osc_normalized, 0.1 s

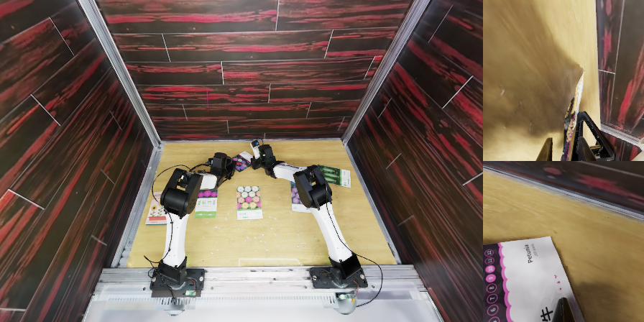R 594 -13 21, 74 37 -56, 45 -90 1, 0. L 530 97 48, 75 -40 -52, 46 -25 85, 23. Camera -126 50 892, 63 1 -78, -1 -100 -2

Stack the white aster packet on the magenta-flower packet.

[-0.046, -0.025, 0.146, 0.001, -0.011, 0.024, 1.00, 0.012, -0.006, 0.066, -0.004, -0.005, 0.000, 0.92]
